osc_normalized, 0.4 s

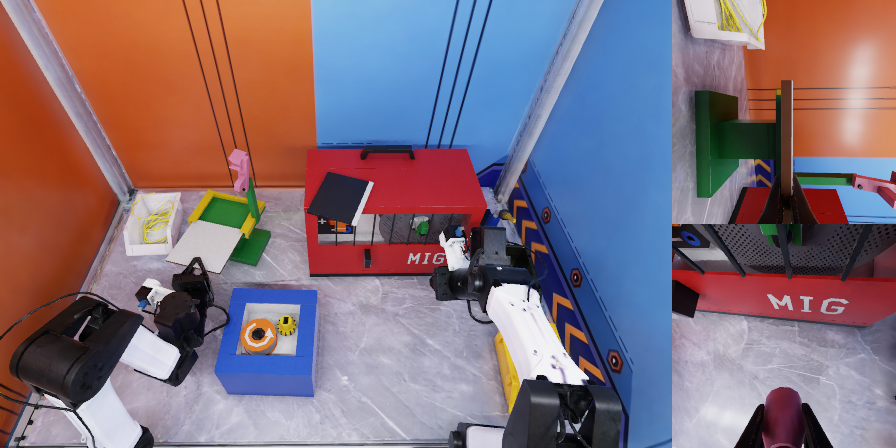R 330 -289 145, 54 22 -81, 16 -97 -16, 27. L 386 249 139, 99 14 -4, 5 -2 100, 6. Camera -127 -58 873, 65 -1 -76, -1 -100 0

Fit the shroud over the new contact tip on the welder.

[0.109, -0.241, 0.122, -0.005, -0.152, -0.094, 0.67, 0.000, 0.000, 0.000, 0.000, 0.000, 0.000, 1.00]
